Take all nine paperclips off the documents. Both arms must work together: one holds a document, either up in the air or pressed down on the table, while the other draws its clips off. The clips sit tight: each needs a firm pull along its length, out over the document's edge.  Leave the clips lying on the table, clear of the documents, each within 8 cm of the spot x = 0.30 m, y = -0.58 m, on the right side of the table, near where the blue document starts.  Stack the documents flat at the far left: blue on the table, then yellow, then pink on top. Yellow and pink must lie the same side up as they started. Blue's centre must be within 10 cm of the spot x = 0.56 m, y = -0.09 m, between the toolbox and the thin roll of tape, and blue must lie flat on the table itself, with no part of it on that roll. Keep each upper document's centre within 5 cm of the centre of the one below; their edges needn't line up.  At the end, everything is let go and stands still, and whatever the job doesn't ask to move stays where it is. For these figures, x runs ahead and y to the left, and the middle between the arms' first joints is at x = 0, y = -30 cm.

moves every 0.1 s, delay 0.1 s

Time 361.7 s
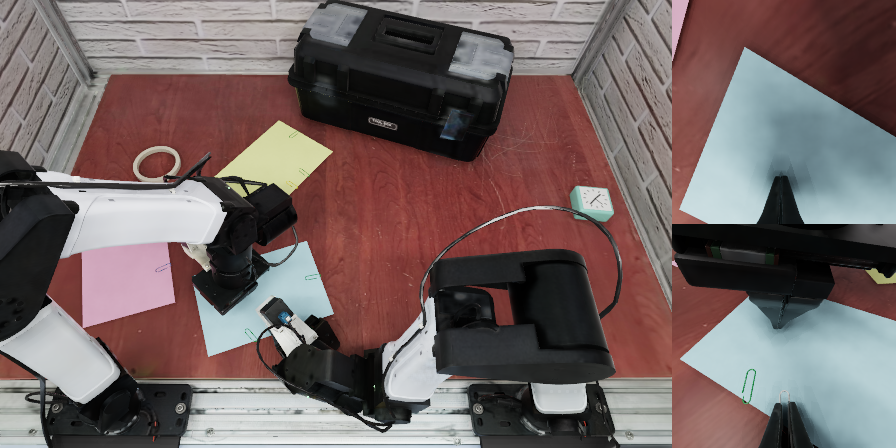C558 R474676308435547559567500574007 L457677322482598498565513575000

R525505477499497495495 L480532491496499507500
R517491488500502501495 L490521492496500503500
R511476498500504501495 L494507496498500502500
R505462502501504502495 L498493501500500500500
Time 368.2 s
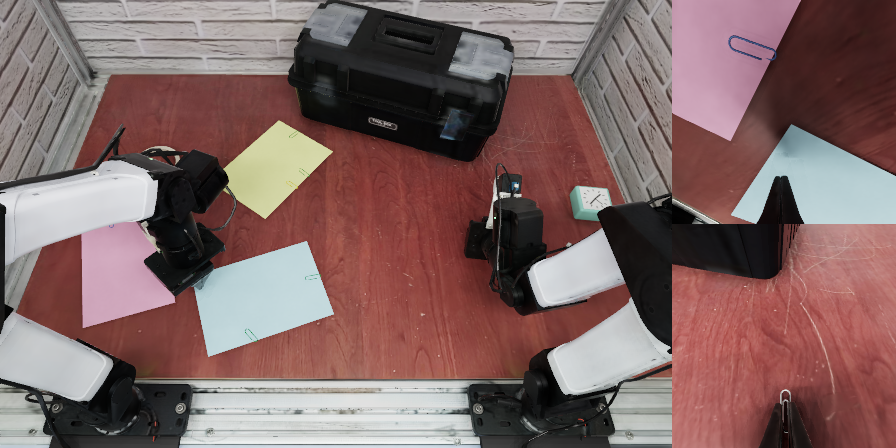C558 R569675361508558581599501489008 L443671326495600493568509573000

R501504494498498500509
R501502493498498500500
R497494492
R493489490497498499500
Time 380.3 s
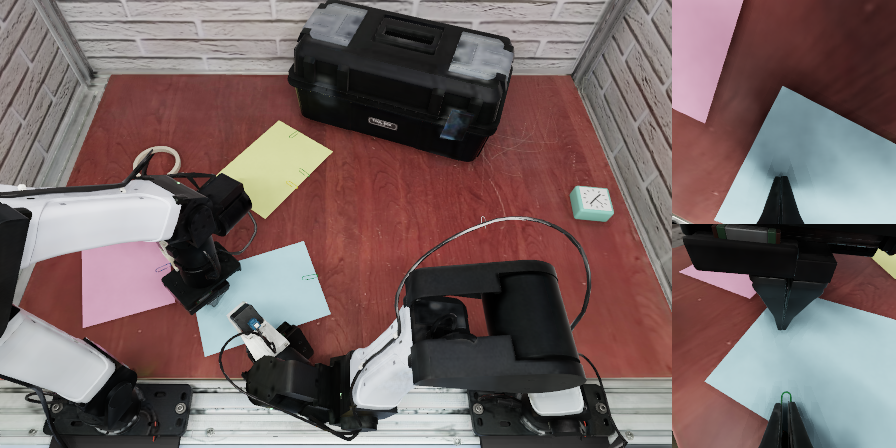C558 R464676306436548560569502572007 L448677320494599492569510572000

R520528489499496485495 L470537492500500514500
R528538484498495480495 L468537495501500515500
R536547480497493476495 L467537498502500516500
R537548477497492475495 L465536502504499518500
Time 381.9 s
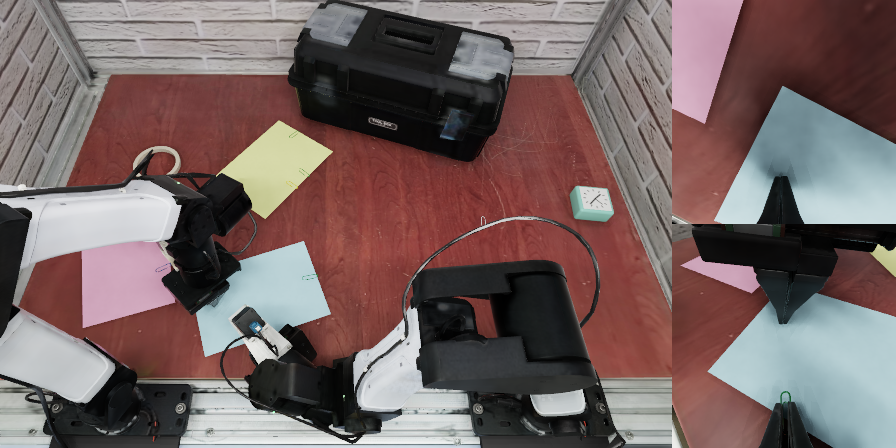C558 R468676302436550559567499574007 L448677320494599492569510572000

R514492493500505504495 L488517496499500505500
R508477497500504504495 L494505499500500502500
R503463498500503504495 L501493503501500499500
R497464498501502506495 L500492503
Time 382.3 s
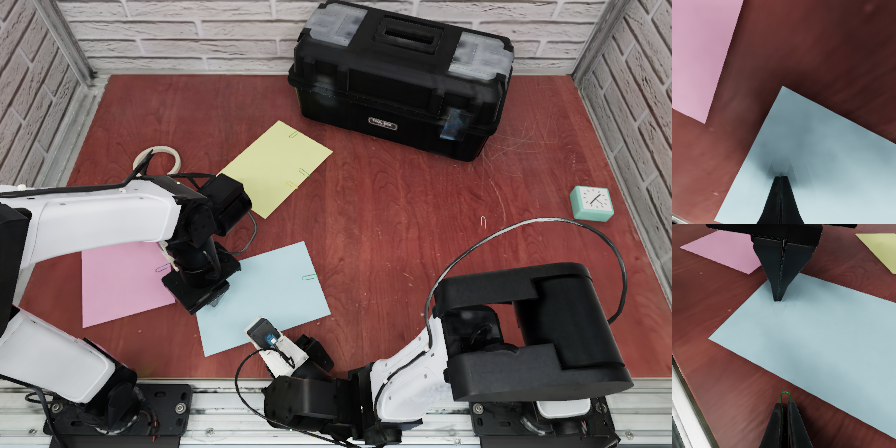C558 R474676301441555559568494573007 L448677320494599492569510572000

R489466497501502510495 L500490502
R482467497501502515495 L500488502
R478466497500502518495 L499486502
R478465497500502518495 L499486501
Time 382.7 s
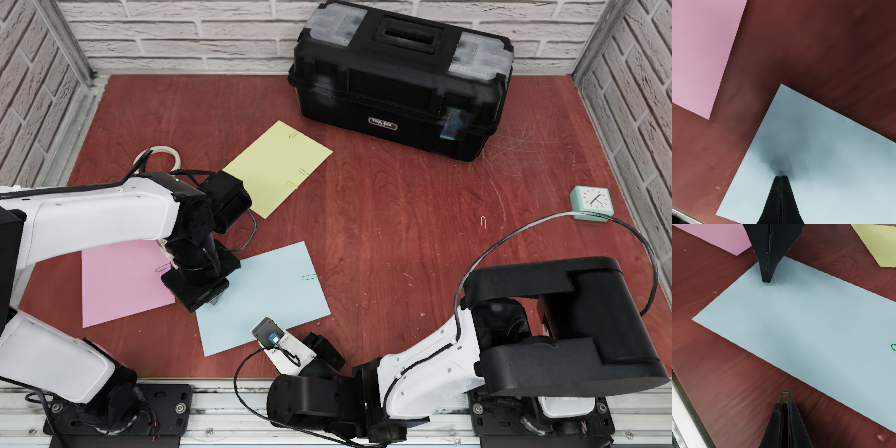C558 R477676301445558560567489573007 L449675321494600492569510572000

R478466497500502518495 L499488501
R477466497501502518495 L499491500
R478468498501502517495 L499494500
R480472500501502515495 L499495501
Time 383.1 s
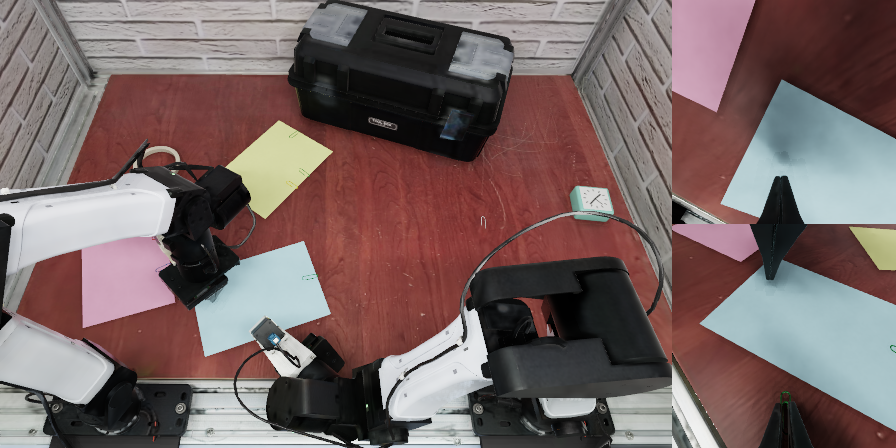C558 R476674300442556560568492573007 L448673321494599492569510572000

R483478501500501513495 L499495502
R488484501500501510495 L500495502
R492490500500500507495 L500496502
R495494500500500504495 L500498501
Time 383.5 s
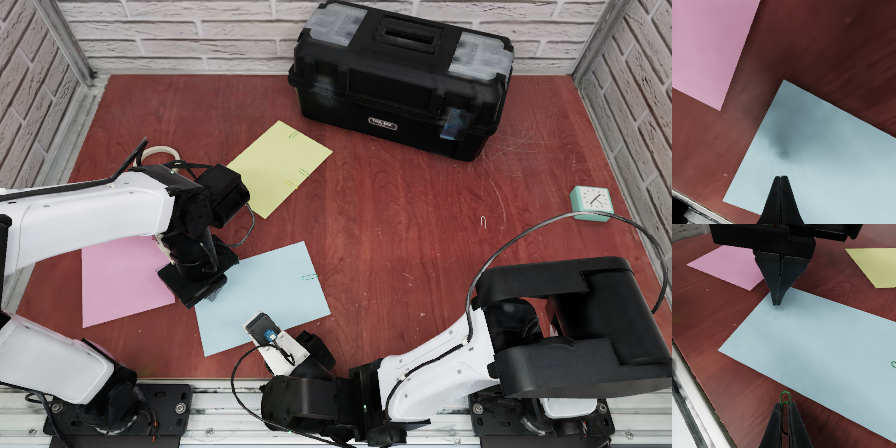C558 R472669300439550561570498572007 L448672321494600492569510572000

R497497500
hold
hold
hold
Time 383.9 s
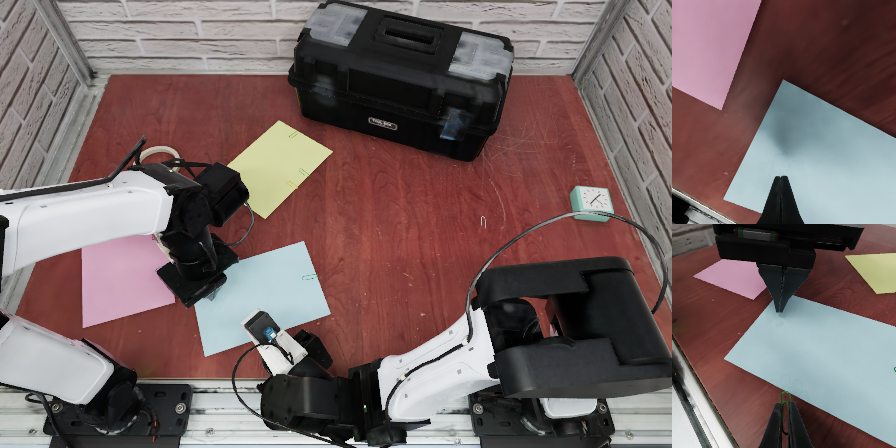C558 R471668300437548561570500572007 L448672321494599492569510572000

hold
R507501513499502499495 L498500500500496503500
R514501526499505499495 L497500500499491505500
R521502537499507499495 L495500499499487508500
R520505530499505498495 L494502498499488508500
R523508527498504497495 L492503496498487510500
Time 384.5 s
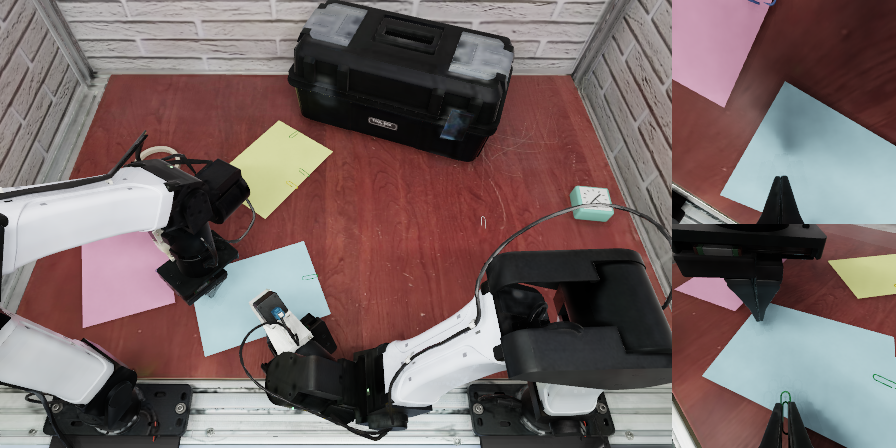C558 R476666311442548566576501565007 L448671322491599492562512578000

R524508527498504497495 L492503496498486511500
R528507532498505497495 L492502497498484512500
R523507526498504497495 L493503496498487510500
R524507523498504497495 L492503496498487510500
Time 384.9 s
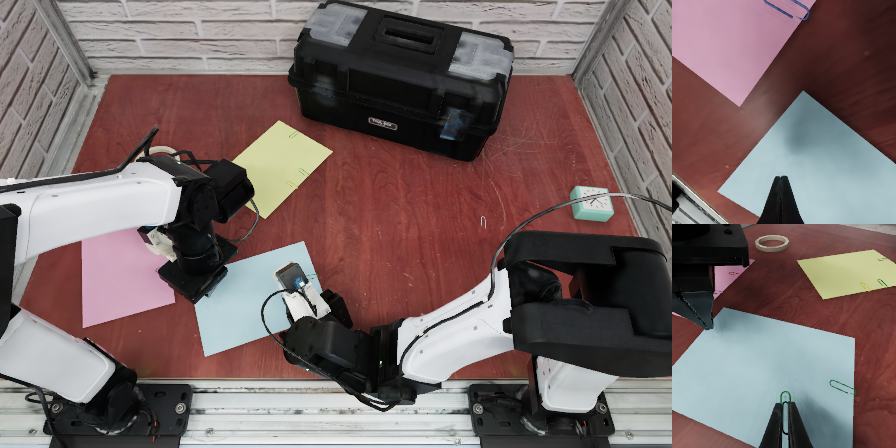C558 R482666320448549570581502559007 L447670322486598489552516584000

R527507523498504497495 L492502495497486511500
R533508527497505497495 L491502495497484512500
R527508522498504497495 L492502495498487511500
R527508519498504498495 L493503494498491509500
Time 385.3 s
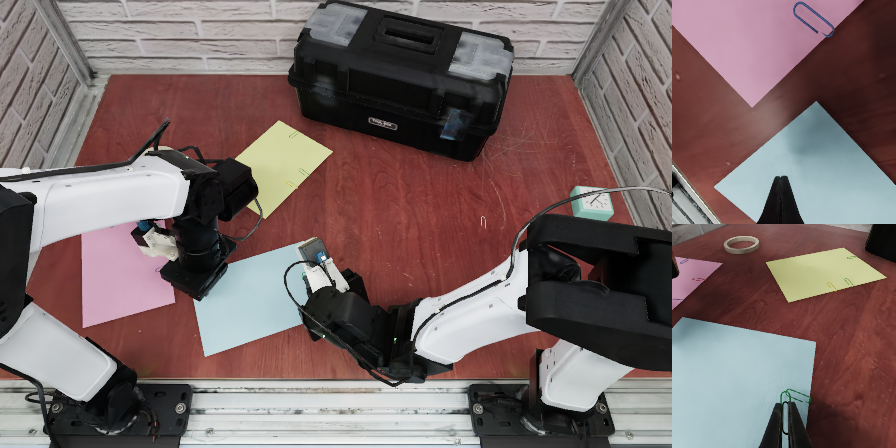C558 R490666329454550574585502552007 L445670322481597486539521590000

R530508519497504498495 L494503494498495507500
R537508523497505497495 L496503495498497505500
R529507518497504498495 L496503495498498504500
R529508514497504498495 L497503495498499504500
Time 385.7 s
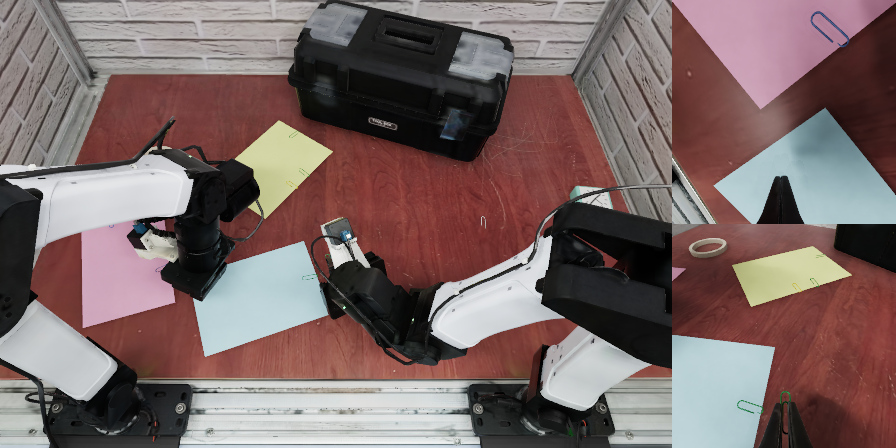C558 R500666338460550577590503544007 L445670321479596484535523591000

R532510514497504497495 L497502496499499504500
R540509517497506497495 L498501497
R532508513497504497495 L498501498
R531508510497504498495
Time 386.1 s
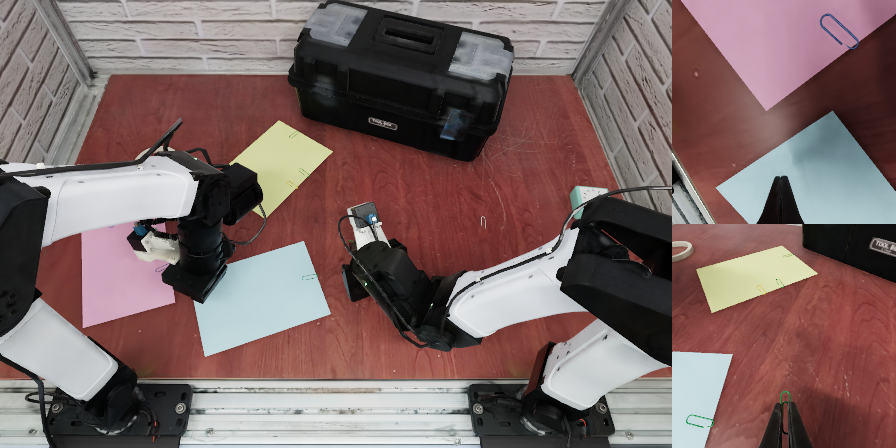C558 R510666344467551579593503537007 L444671321476596484534524591000

R534510509496504497495
R543511512496506497495
R533510508496504497495
R533511504496504497495
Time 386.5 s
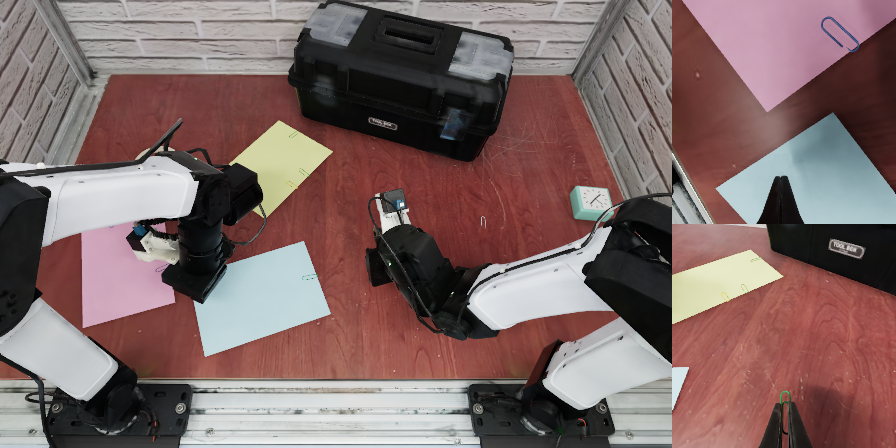C558 R520665349474551582596503528007 L444671321476596484534524591000

R536512502495504497495
R546513503495507496495
R536513501495505496495
R534514498494504496495
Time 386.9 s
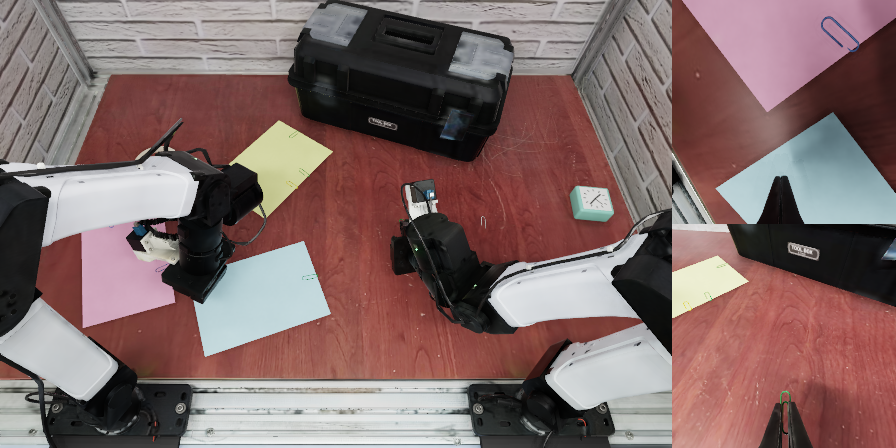C558 R532664353482551584598504519007 L444671321476596484534524591000

R537516496493505496495
R547516496493507496495
R535515494493504496495
R534516491493504496495
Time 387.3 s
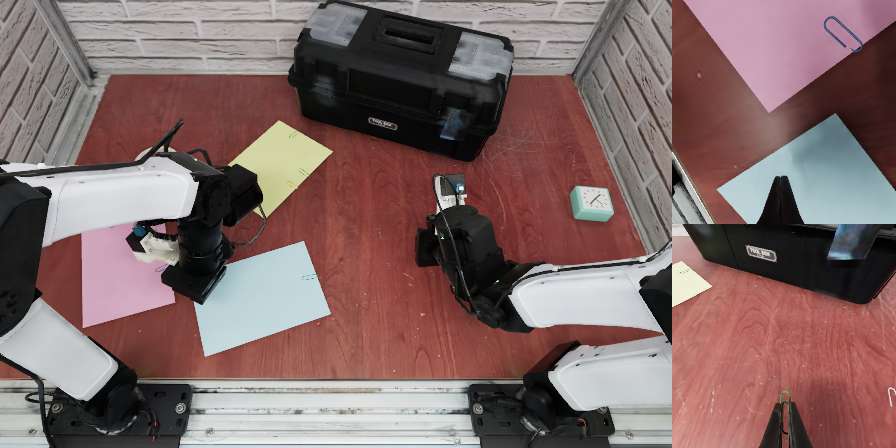C558 R544664355491552585600504509007 L444671320476596483534524591000

R536517489492505497495
R546518487492508497495
R533517488492505497495
R530521484492504497495
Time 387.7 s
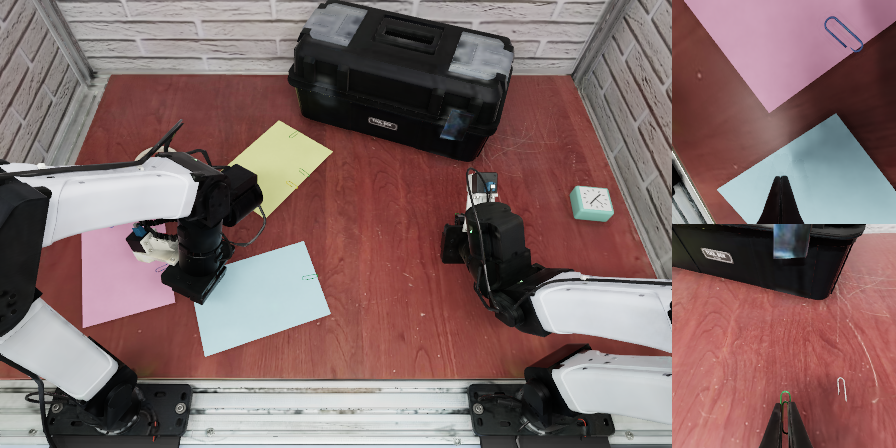C558 R556664355500553585600503498007 L444671320476596483534524591000

R532525481491505497495
R537526479492508498495
R528527485493505498495
R516529491494500499495
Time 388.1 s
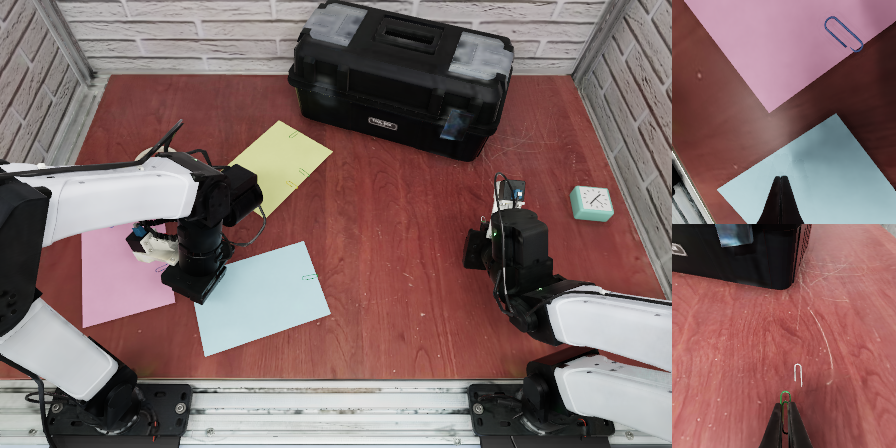C558 R567667352509555583599502489007 L444671320476596483534524591000

R508530495495497499495
R503526497497496500495
R499514500500496501495
R497505501502497502495
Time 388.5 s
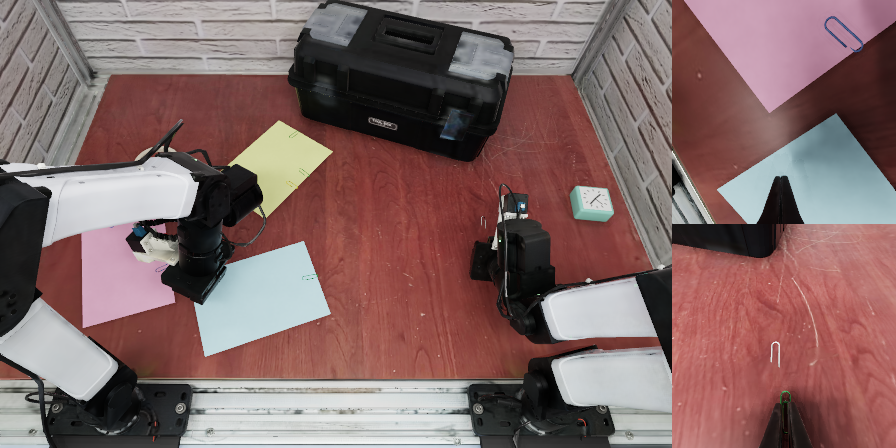C558 R570676351510560579599499489007 L444671320476596483534524591000

R497501499502497502514
R499503496
R499505493498498500509
R500504493497498500500
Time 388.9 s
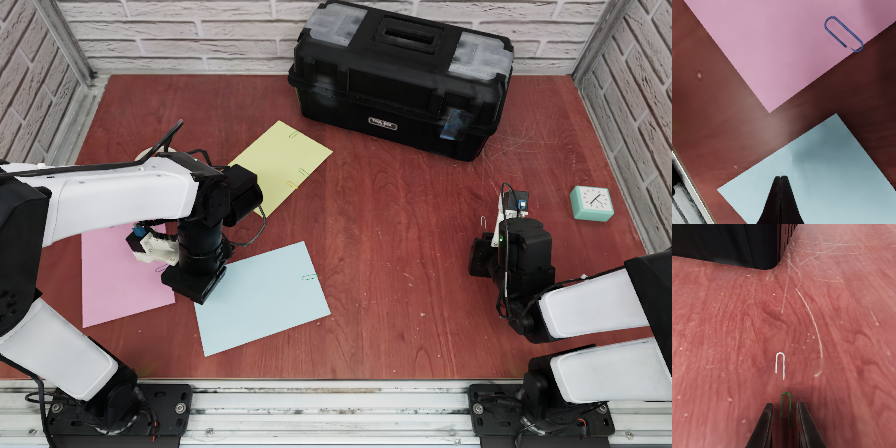C558 R569674353508556582599501489019 L444671320476596483534524591000

R497499492497498500500
R494496490495498500500
R487495491494496499500
R481496493494493499500
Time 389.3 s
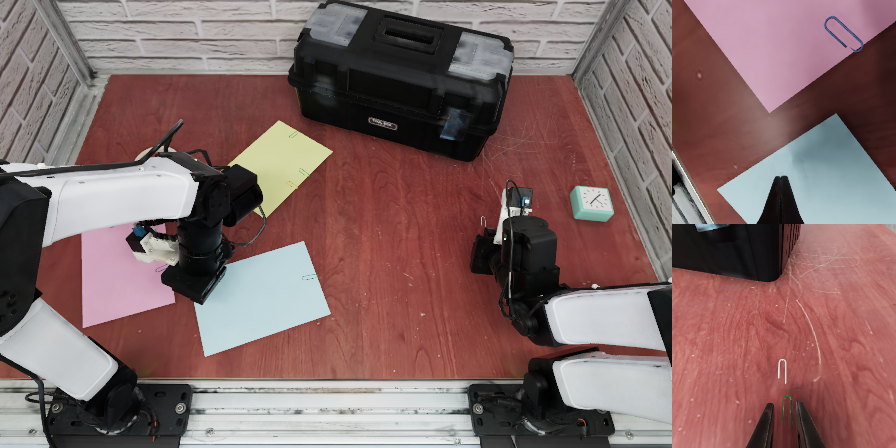C558 R567668353506553584600502491018 L444671320476596483534524591000

R475504495493487499500
R472510496492481499500
R465512499494476499500
R457511501495471500500
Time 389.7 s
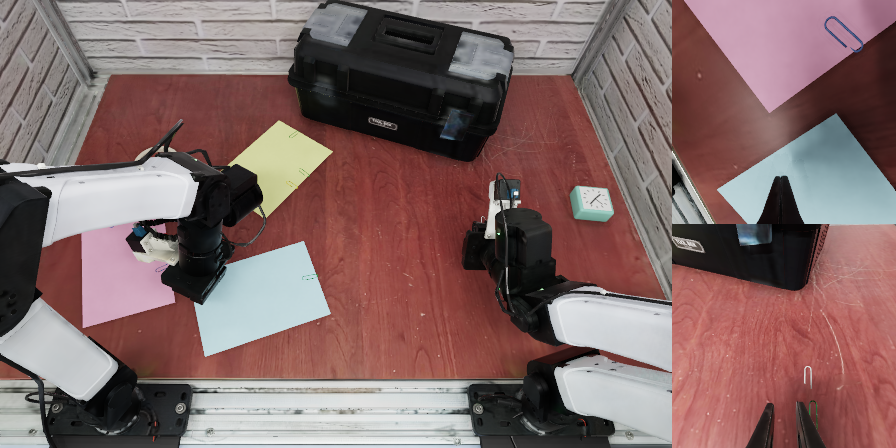C558 R560667353496556583600502504018 L444671320476596483534524591000

R453509500498469501500
R450503501500468502500
R448500500502467503500
R448498499503467503500
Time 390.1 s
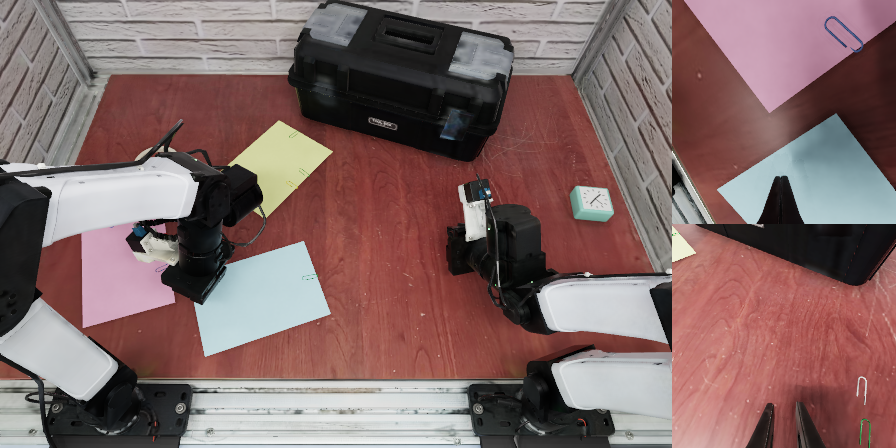C558 R548670353475559577595502530018 L444671320476596483534524591000

R448499496503467503500
R449499494502467503500
R450499491502467503500
R451500489502467503500
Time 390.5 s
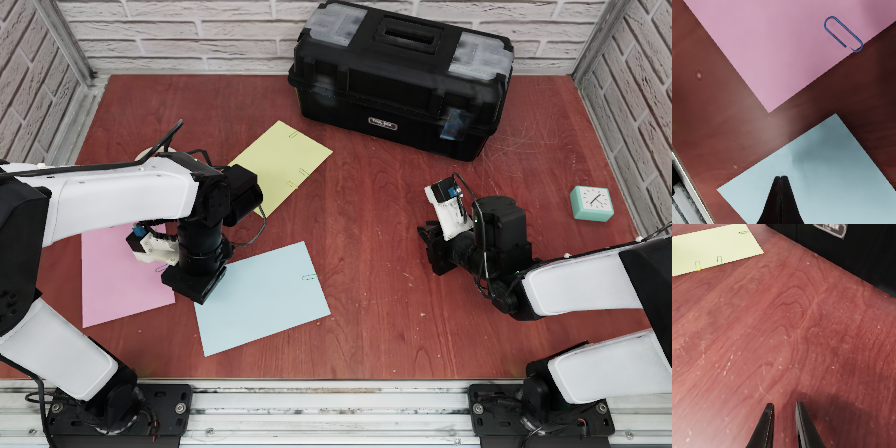C558 R535670353453557568583503555018 L444671320476596484534524591000

R452502485501467503500
R453503482501467503500
R455503480501467503500
R456503478501467503500
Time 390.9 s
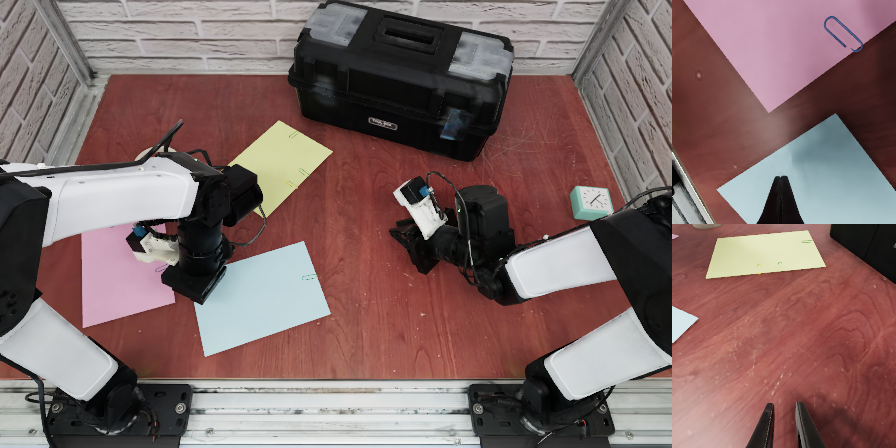C558 R522669351435554553565503576018 L444671320476596484534524591000

R458504476500467503500
R460506474499467503500
R463508471498467502504
R465511467497466501500
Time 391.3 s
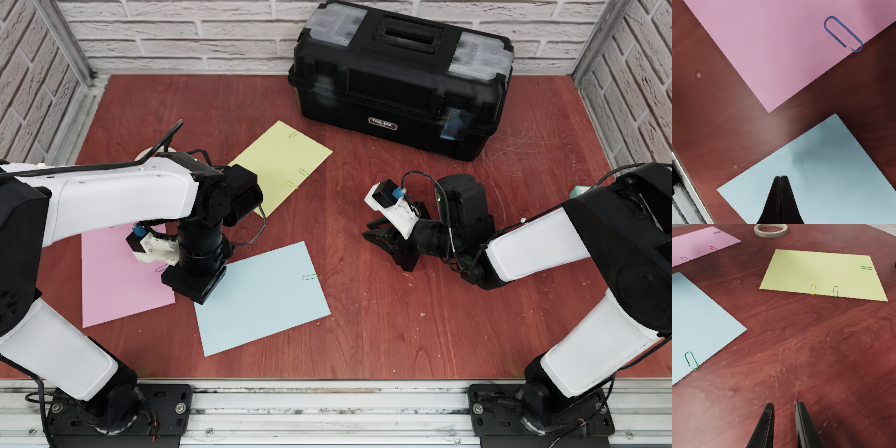C558 R510668349421551535541500591019 L444671320476596484534524591000

R467511465496466501500
R469512463495467501500
R480512467494475500500
R484512467494477500500
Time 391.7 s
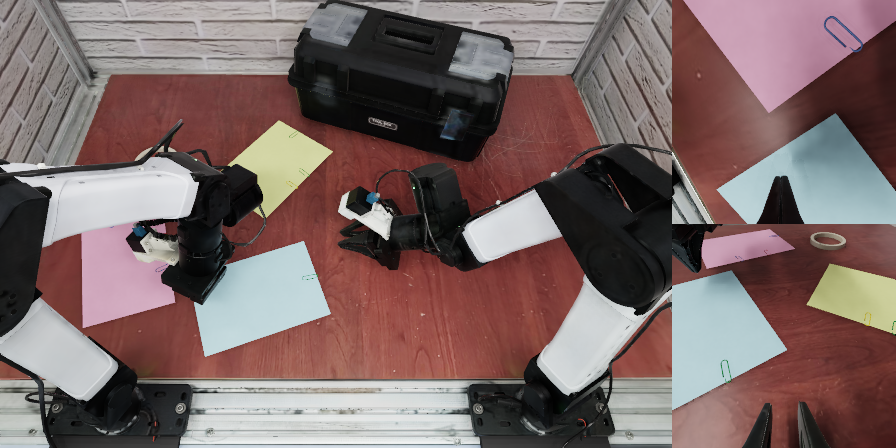C558 R500668344414550514514498599021 L444671320476596484534524591000

R487512469494478500500
R486512470494478500500
R491512473493482500500
R494512473493484500500
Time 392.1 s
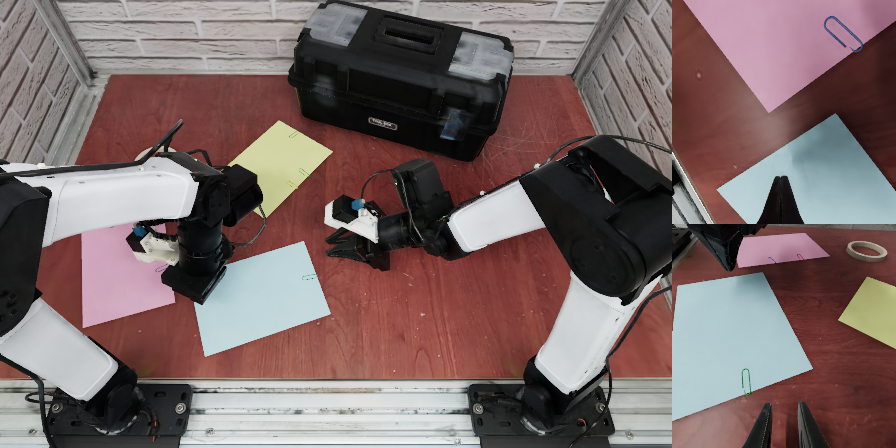C558 R495669340413550501498496600021 L444671320476596484534524591000

R496512474492486500500
R495511475492486500500
R495510476492486500500
R495509476492486500500
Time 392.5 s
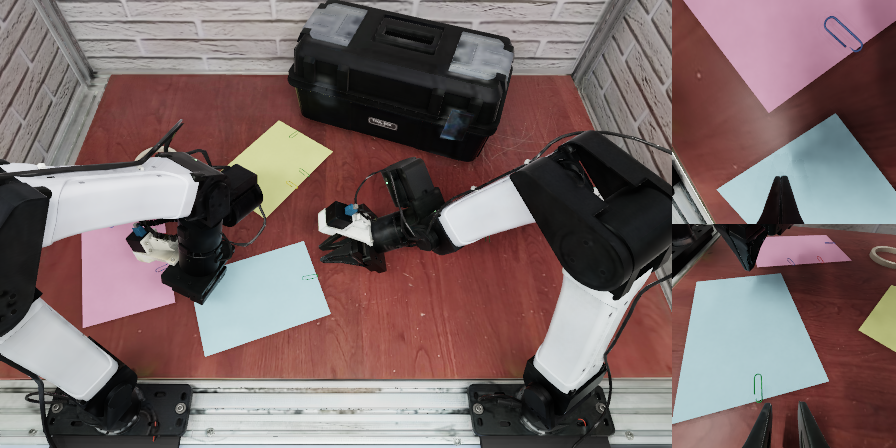C558 R493669338414550493489496599021 L444671320476596484534524591000

R495510475492486500500
R497510476492488500500
R500510478492491500500
R503509481491494500500
